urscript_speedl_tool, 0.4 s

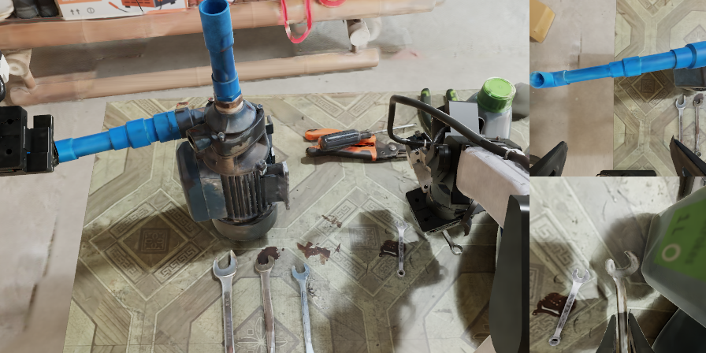R 275 714 467, 17 94 30, 93 -25 26, 10. L -293 478 391, -1 90 43, 100 -3 8, 92. Camera 774, 0 79 61, 100 0 0

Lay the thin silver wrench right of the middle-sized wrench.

speedl(in_tool([-0.041, -0.055, -0.003, 0.06, -0.08, 0.04]), a=5) # right
rq_move(255) # right
speedl(in_tool([0.000, 0.000, 0.000, 0.00, 0.00, 0.00]), a=5) # left
rq_move(0) # left
